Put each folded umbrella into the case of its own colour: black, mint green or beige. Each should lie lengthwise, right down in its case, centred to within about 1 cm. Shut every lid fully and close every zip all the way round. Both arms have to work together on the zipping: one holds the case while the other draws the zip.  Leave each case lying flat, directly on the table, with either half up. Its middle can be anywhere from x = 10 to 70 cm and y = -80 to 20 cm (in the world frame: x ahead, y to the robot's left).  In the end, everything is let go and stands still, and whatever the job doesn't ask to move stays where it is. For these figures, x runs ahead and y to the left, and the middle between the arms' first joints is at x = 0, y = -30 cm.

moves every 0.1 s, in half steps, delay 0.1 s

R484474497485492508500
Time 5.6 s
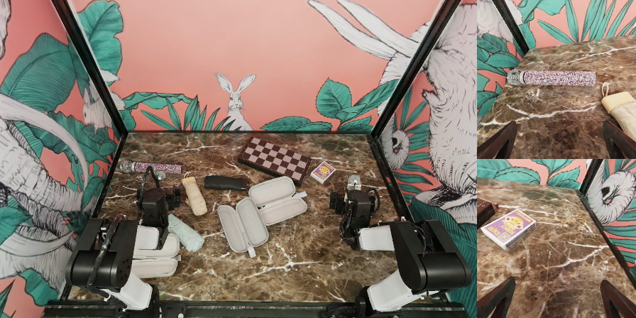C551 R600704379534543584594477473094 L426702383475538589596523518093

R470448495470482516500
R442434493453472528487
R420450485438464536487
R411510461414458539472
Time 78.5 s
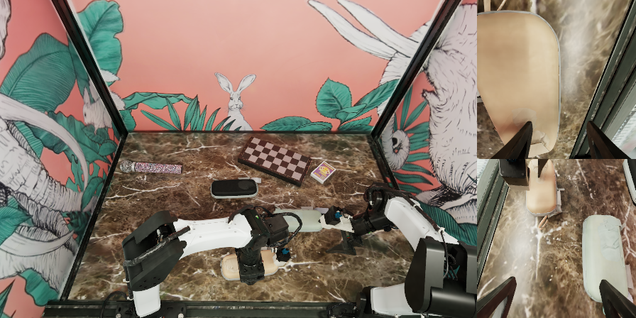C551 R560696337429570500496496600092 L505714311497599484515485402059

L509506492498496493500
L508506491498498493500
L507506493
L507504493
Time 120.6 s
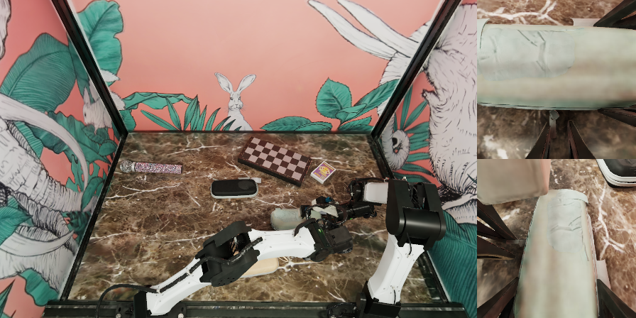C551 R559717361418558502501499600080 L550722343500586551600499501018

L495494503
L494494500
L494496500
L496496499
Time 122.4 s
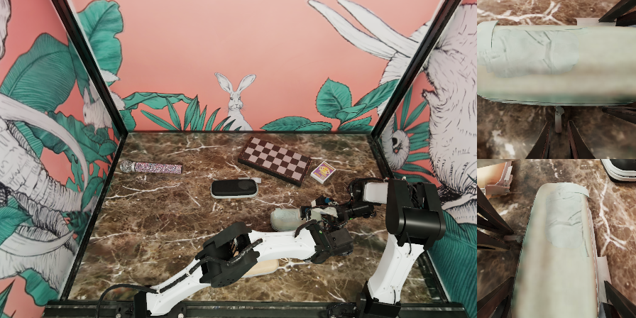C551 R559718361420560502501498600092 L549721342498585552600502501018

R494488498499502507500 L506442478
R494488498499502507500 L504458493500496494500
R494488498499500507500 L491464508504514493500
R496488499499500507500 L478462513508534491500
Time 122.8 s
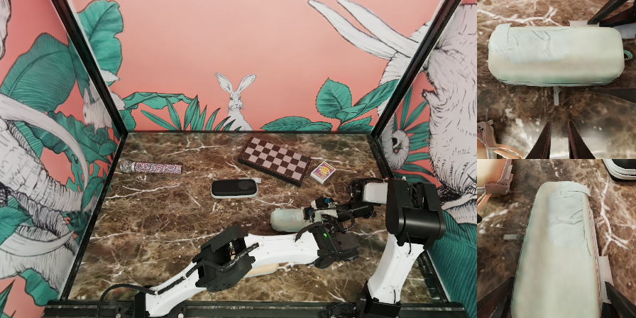C551 R559719361420560502501498600092 L550714337499585552600501500018

R496488499 L471448517513554485500
R497492500 L490432526516566476500
R499470501 L506430535515574471500
R500446503 L515438537515580471500
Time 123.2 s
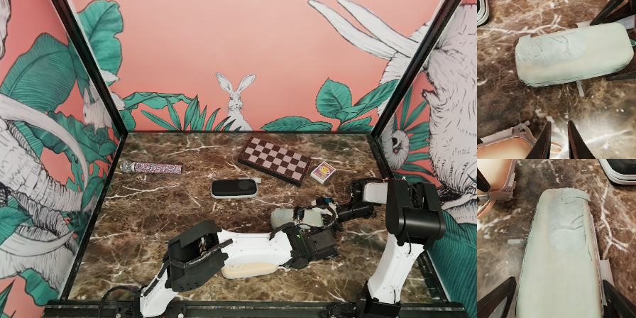C551 R559717360418557501501500600092 L538709337512583554597502477018

R502420504 L521450537517584472509
R503400503507500498500 L526454537518586473509
R505398488503508497500 L535454536518588473520
R507402471498514496500 L537454536520590472516
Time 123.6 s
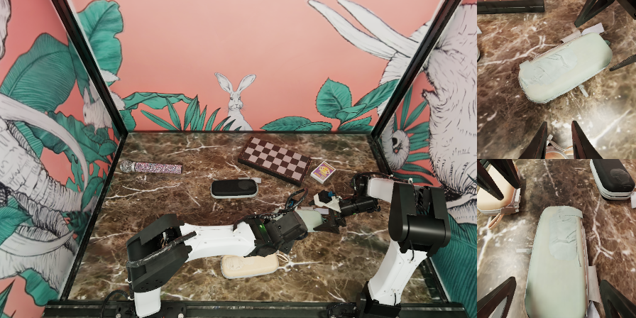C551 R559707361418557502501499600092 L533704343536580549584496445030

R508430464490538494484 L540454536521592470524
R505460461482558490484 L536458535521592470516
R504486463478572489478 L536458532521594470524
R507496483481580483486 L533458529521596470516
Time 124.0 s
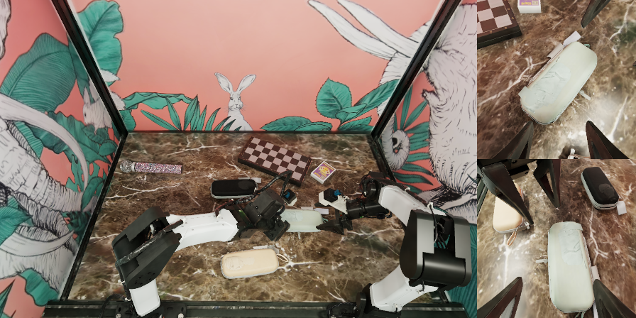C551 R559696353420559513518501598074 L533702350557574535558494419061

R507500495482586481480 L531466525521596470523
R507504501485588481487 L533474524521596470515
R509508508485592481481 L532500515517582475513
R513510512486596482488 L530524505513566479506
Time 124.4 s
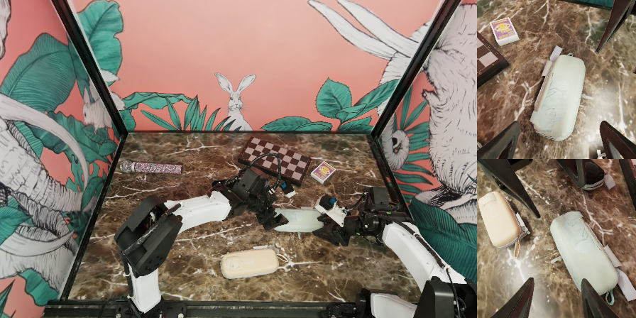C551 R557696345434568532550508586049 L534699357573566515524496403088

R509516516488596484490 L531544495507546483500
R509520516491596484495 L531554495505532486500
R507524522495596485493 L528530501505520486500
R504526528498598485495 L524508506506514484500
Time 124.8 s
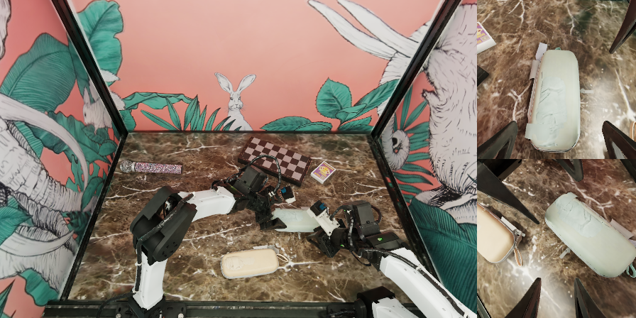C551 R554700340451577541573511568036 L536706357576565502506497400092

R502524534503600484494 L522492506503512484500
R498522536509602487500 L520492505503512484500
R496518537511600488494 L517494502502510486500
R487502542519598493495 L516494503501510487500
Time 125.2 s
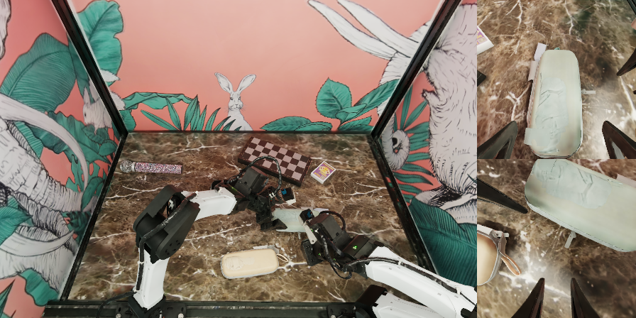C551 R552712335481589542593503536028 L537708357577563501503499400092

R490478550526576501500 L513496504501508490500
R498470547527554506500 L509496505501506493500
R508466542527536508500 L505492507502502494500
R504468538524524506500 L503492505
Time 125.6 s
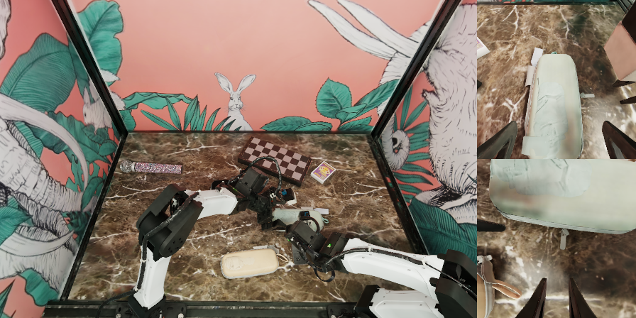C551 R551714335499589546600497507024 L538708357580560498499498400092

R499470537523516504500 L500494503
R496470534521512503500 L500498500
R495472530520508505500
R494478524516506503500
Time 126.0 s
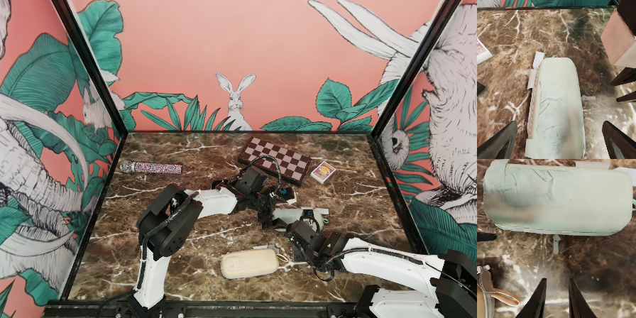C551 R552713337502587550600498500024 L539707357581559499499499400092

R494486516510502504500
R495492509
R496496504
hold
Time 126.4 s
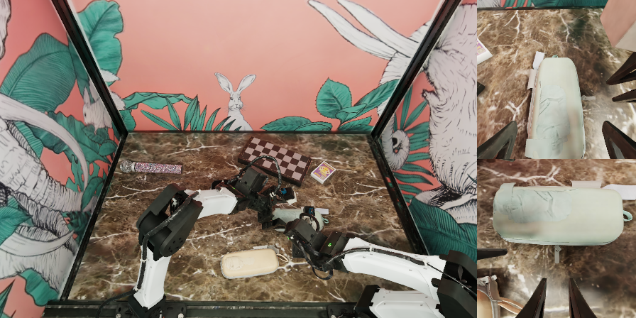C551 R551710339502584554600499498024 L539707357581559499499499400092

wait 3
R500502497 L497518500
R501504499 L497538500499498501500
R501506499 L497552500
R499508499 L497568497
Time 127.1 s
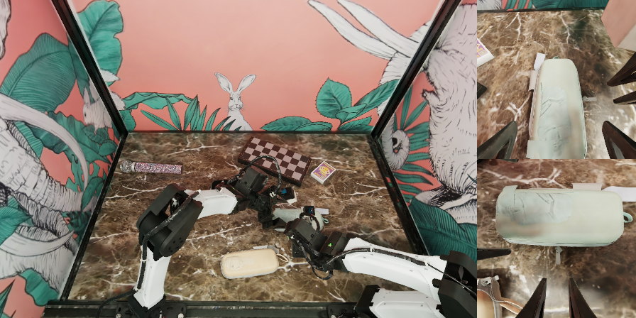C551 R551710340501584555600500498024 L539707358581558499499500400092

R500508497 L496574496496500504500
R500510497 L494570498
R501510496 L496550499
R501510496 L494534498
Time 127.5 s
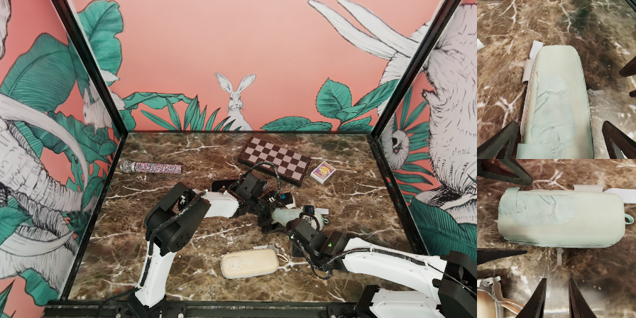C551 R551710340500583556600500498024 L539716358581559498499499400092

R503524503 L496522499
R505536512 L494518498
R504546517 L493522496
R505550515496498496500 L493522496
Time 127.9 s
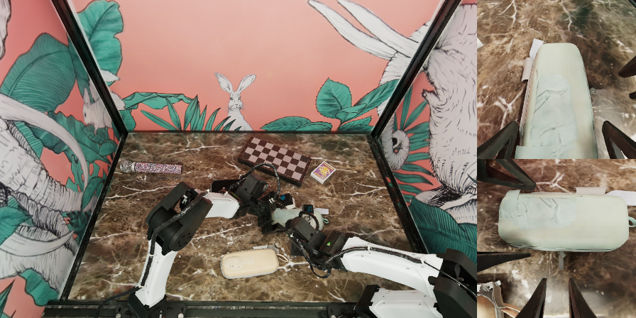C551 R550711342500583556600501498024 L539717358581559499499500400092

R501546514 L493520496
R499542513 L494516498
R502532507 L497508497499500501478
R503522500 L500502500500500500478
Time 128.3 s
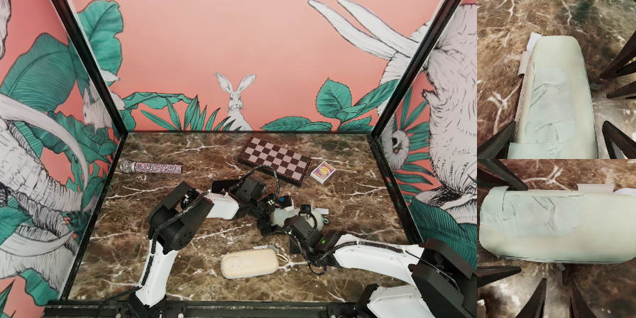C551 R551717345501583555600500498024 L538719357580560498499499400088

R504516496 L501500499500500500488
R505516491 L500500497500500500492
R508518491 L500500497500500500492
R509518490494500498500 L500500497500500500492
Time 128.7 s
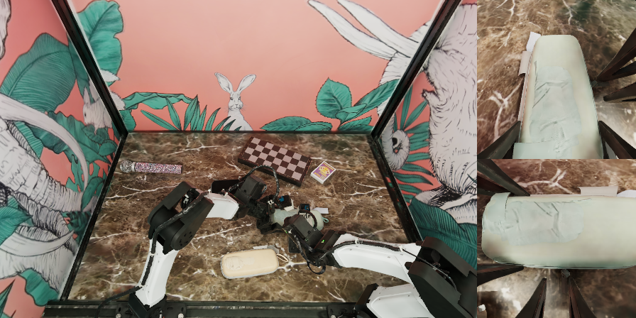C551 R550717346500583556600501499024 L538719358580559499499499400080

R508516491
R505512494
R503506497
hold
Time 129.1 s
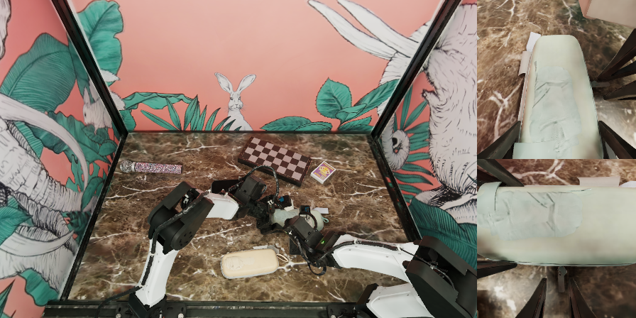C551 R551719345501584554600500499024 L538719358581559499499499400080

hold
hold
R504500498500498500493 L500500500
R507500498501496499493 L499500501
R507500498
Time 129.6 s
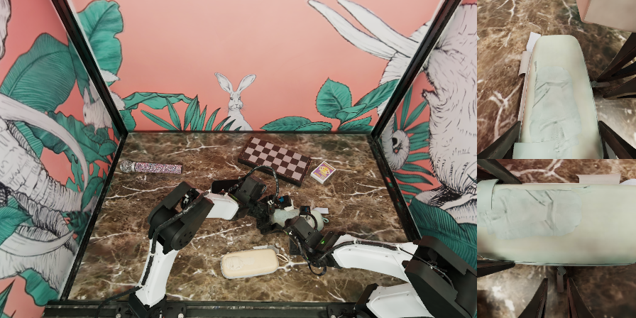C551 R551719344501584554600499499020 L538719358581559499499499400080

R501494501
R496490504
R496488504
R496488504502500504482
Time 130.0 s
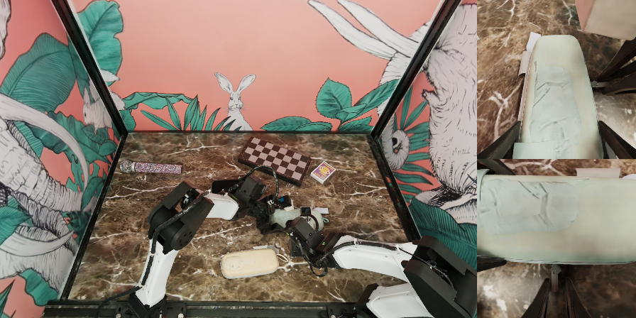C551 R552720344502585553600497501018 L538719358581559499499499400080

R496488504502500504482
R497490503503500503495
R497492503
R499492504
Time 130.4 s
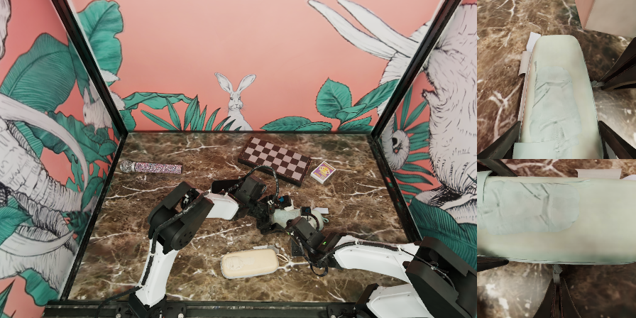C551 R552720344501585553600499501005 L538719358581559499499499400080

R499492504
R514492505504494501496
R529492507504486501496
R543494509504476501496 L499500504
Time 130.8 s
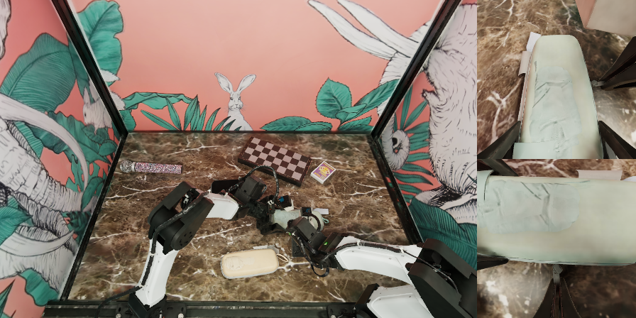C551 R553720343499585553600499503004 L538719357581559498499498400080

R549494511504470498497 L499500507
R547496513505464497497 L498502506
R545496513505456497497 L498502506
R542496513505448497497 L496502504
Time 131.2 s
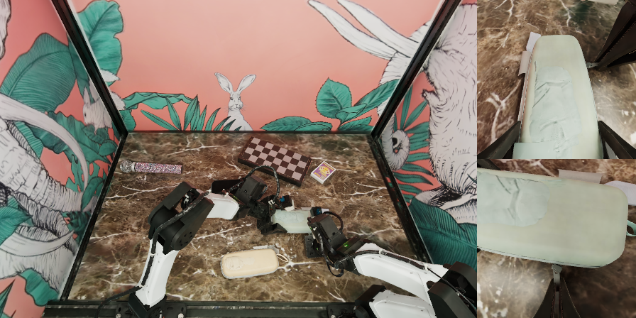C551 R562720344492585552599500515004 L539719357581559498499498400080

R536496514505438497497 L497502503
R529496515504428498497
R525496514506420500497
R517496517504414501497
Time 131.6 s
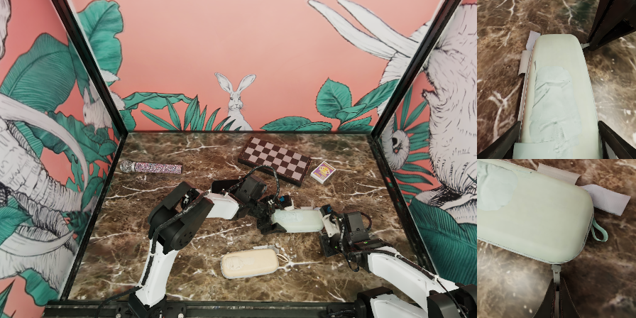C551 R572720347482585550594499535004 L538719357580560498499498400080

R512496519501410501497
R507496522500408503497
R506496524500408503497
R503498524502410504497
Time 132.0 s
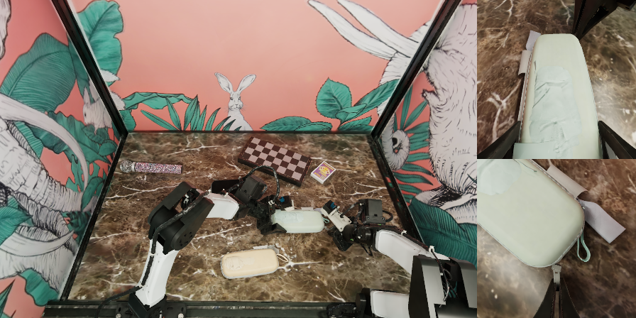C551 R576719352466585540574499567004 L539719357580559498498499400080

R503498524502414504497
R500498527500416506497
R499498528499420504497
R496500531498424506497
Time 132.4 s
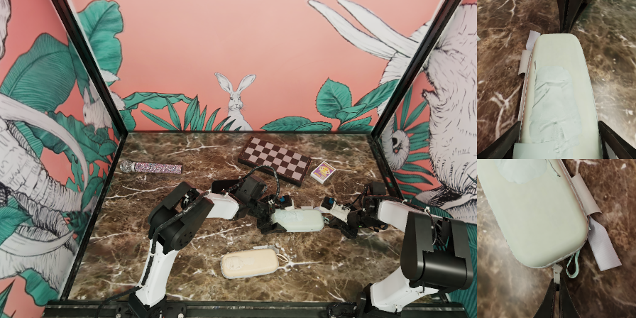C551 R576719359453585523541498591004 L539719358580560500500500400080

R493500529496428507497 L500502494
R490502529495434506497 L498502493
R488502529495440506497 L500502492
R483502522493454507497 L500502492
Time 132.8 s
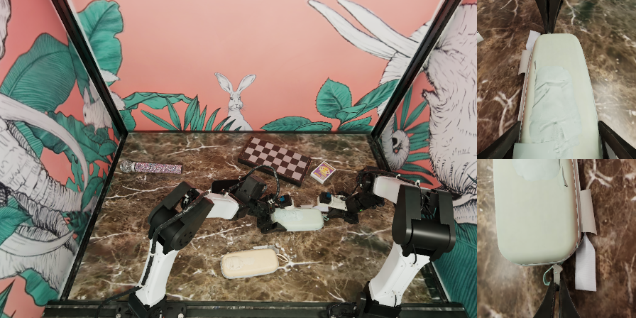C551 R575719366449586507510498599004 L539719359580560501501501400080

R478502518493466507497 L501502490
R475502513493480507497 L502502489
R471502512493490507497 L502502489
R469504510493496507497 L502500489
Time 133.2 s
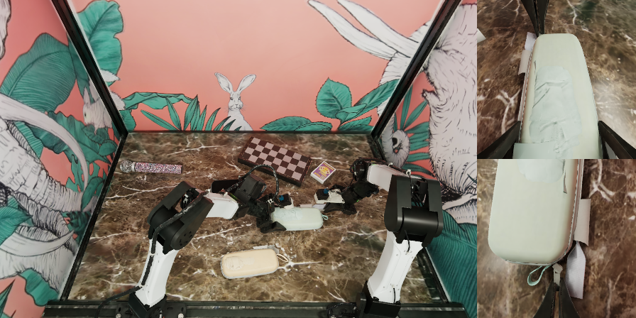C551 R573719371449586497490497599004 L538719359580560501501501400080

R464504511493500507497 L502500489
R469504507493502507497 L502500489
R473506506492502509497 L501500493
R479506503492502509497 L501500496
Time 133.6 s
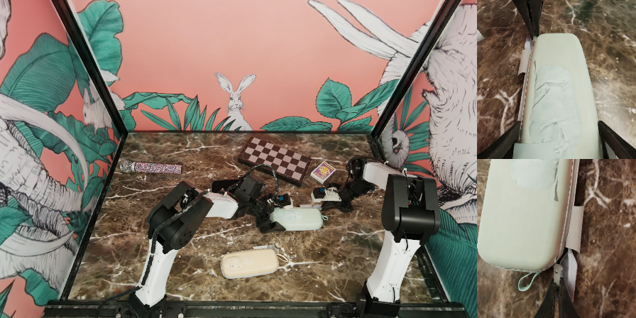C551 R571719372450586496488497599004 L538719359580559500500500400080

R480506501492502509497 L501500496
R482506500494502510497 L503500497
R482506500494502510497
R483506498494502510497
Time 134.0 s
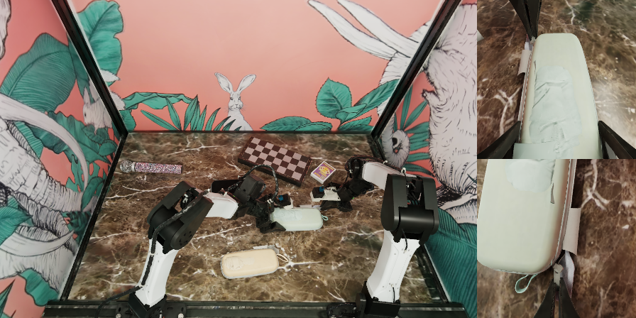C551 R570719373450586496488497599004 L538719359580559500500500400080

R486504498493502507497
R490500496495502506497
R490498496498502506497
R491498495498502506497
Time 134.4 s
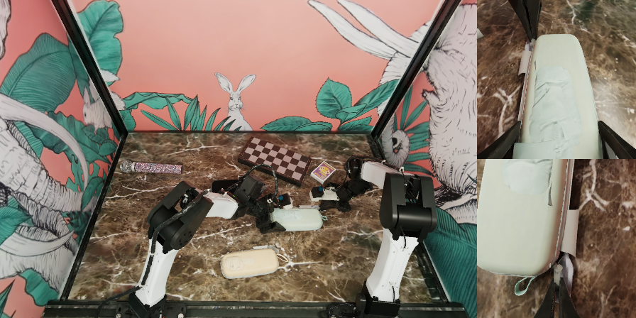C551 R569720373448585495489499599004 L538719359580560500501498400080

R491498495
R491498495
R491498495
R493498496
R493498496
R493498496
R493498496
R493498496
R493496496
R493496496
R493496496
R493496496
R499500499
R503504503
R503504503
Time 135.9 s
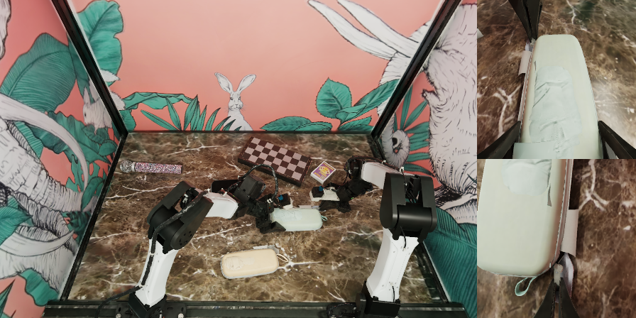C551 R569720373448585495490499599004 L538719359580560500501498400080

R501504501
R503504503500496500514 L501500499503500500514
R503504503501496499510 L501500499503500500514
R506504502501496496507 L501500501500498500510
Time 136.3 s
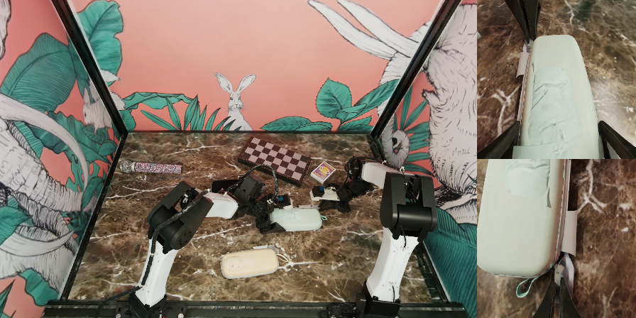C551 R568719373443582495491499600010 L538719357580560498498499400087

R526512501501496484500 L497496516499492499500
R530514500500496482500 L494496522499490499500
R530514500500496482500 L494494522499490499500
R543494500500496482500 L497496519499490499500
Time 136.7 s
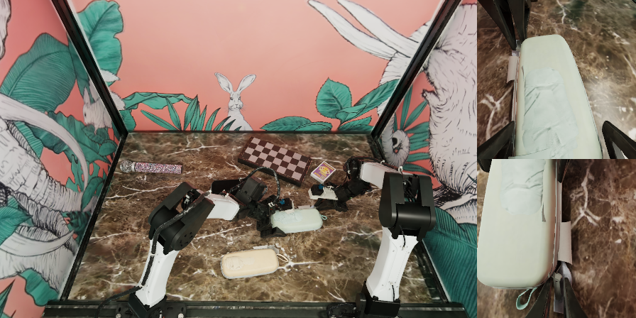C551 R566718374440580495491499600014 L539720356580560496496499400092

R551474500499498483500 L498496517500492500500
R540438501498498487500 L497496516500492500500
R525412496497500492500 L496498513
R484386497496498496500 L498498511
